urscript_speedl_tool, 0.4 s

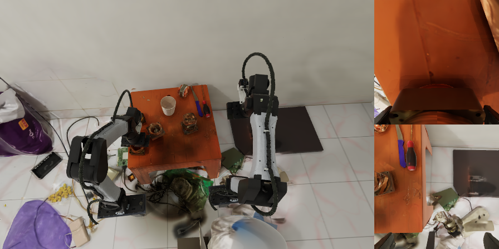R 205 683 436, -4 88 47, 100 0 9, 93. L -265 917 386, 1 100 2, 100 -1 -3, 92. Camera 945, -2 88 48, 100 2 0

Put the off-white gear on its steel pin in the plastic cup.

speedl(in_tool([0.000, 0.000, 0.000, 0.00, 0.00, 0.00]), a=5) # right
rq_move(0) # right
speedl(in_tool([0.047, 0.035, -0.166, 0.01, 0.00, -0.15]), a=5) # left
rq_move(111) # left
